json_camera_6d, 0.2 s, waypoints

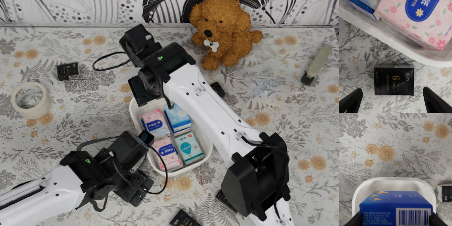R -37 -61 799, -8 7 99, 92 -38 10, 66. L -94 156 772, 20 19 96, 81 53 -27, 85. Camera 808, -1 -44 -90
{"right": {"position": [-0.037, -0.061, 0.799], "rotation": [-0.388, -0.921, 0.036, 0.918, -0.383, 0.103], "gripper": 0.066}, "left": {"position": [-0.094, 0.156, 0.772], "rotation": [0.559, -0.827, 0.053, 0.806, 0.527, -0.270], "gripper": 0.085}}

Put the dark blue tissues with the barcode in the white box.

{"right": {"position": [-0.037, -0.048, 0.828], "rotation": [-0.385, -0.922, 0.036, 0.920, -0.380, 0.100], "gripper": 0.052}, "left": {"position": [-0.094, 0.156, 0.772], "rotation": [0.559, -0.827, 0.053, 0.806, 0.527, -0.270], "gripper": 0.086}}
